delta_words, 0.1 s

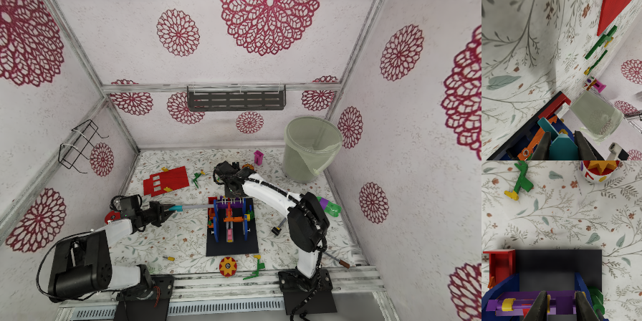R -15 740 457, -3 91 42, 100 1 6, 27. L -312 804 403, 60 54 59, -4 -72 69, 20. Camera 884, 0 76 65, 100 0 0

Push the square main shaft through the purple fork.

R down 1 away 1 tipaway 0 open 1 L close 20
